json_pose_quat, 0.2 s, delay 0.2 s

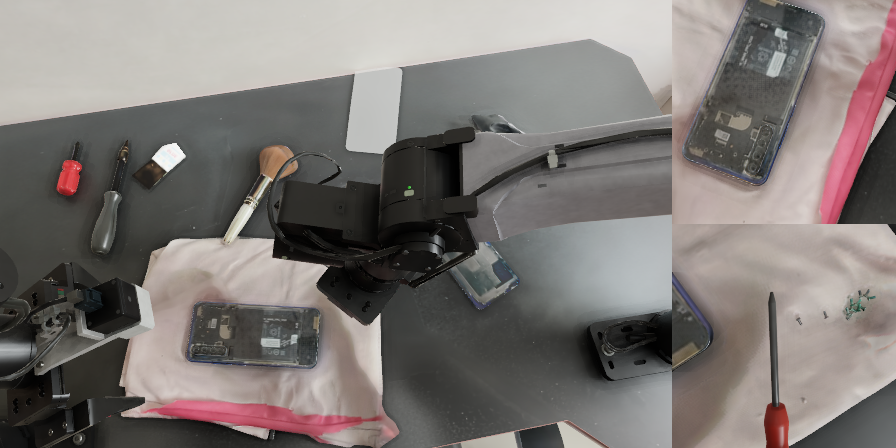R 108 -23 89, 13 12 -98, 69 -72 1, 9. L 53 214 162, 8 -58 -81, -99 -14 1, 92. Camera -80 32 667, 42 -7 -91, -16 -99 0
{"right": {"position": [0.108, -0.023, 0.089], "rotation": [0.030, -0.923, -0.373, -0.085], "gripper": 0.009}, "left": {"position": [0.053, 0.214, 0.162], "rotation": [0.204, 0.719, -0.623, 0.230], "gripper": 0.092}}

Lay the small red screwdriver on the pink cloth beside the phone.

{"right": {"position": [0.169, 0.058, 0.071], "rotation": [0.057, -0.790, -0.606, -0.074], "gripper": 0.000}, "left": {"rotation": [0.204, 0.720, -0.622, 0.231]}}
